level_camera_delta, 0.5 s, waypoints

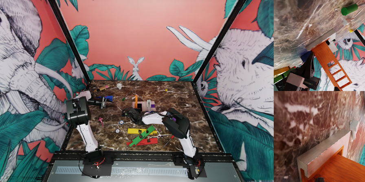R 2 842 479, -4 64 77, -3 -77 64, 0. L -200 775 506, 85 49 18, 13 -53 84, 29. Camera 874, 1 77 64, 100 -1 0

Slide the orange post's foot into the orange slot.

R500499515500500500500 L500500500500500500501
